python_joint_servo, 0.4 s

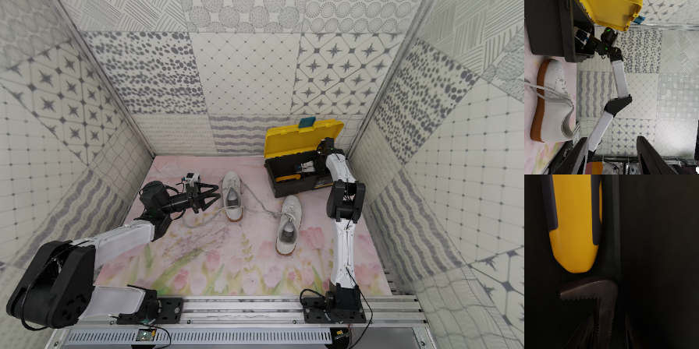R joints -6 152 140 -53 -16 -105, 607 -321 36, 42 24 -88, 87 16 46, 32. L joints -11 83 36 44 59 -88, 328 101 241, 35 -94 -2, 4 -1 100, 47. Camera -43 -61 800, 63 -1 -78, 0 -100 1
right.servo_j([-0.100, 2.660, 2.442, -0.920, -0.283, -1.839])
right.gripper.move(0.032)
left.servo_j([-0.184, 1.449, 0.623, 0.760, 1.028, -1.529])
left.gripper.move(0.047)

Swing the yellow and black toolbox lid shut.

right.servo_j([-0.070, 2.468, 2.317, -0.904, -0.198, -1.808])
left.gripper.move(0.048)
